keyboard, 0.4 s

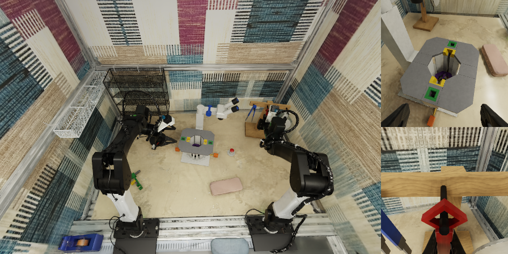R 423 673 624, 19 19 96, 98 0 -20, 14. L -91 655 486, 87 48 11, 13 0 -99, 80. Camera 884, -1 77 63, 100 1 0

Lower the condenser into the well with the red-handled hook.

R> d2 f2 w8 x14
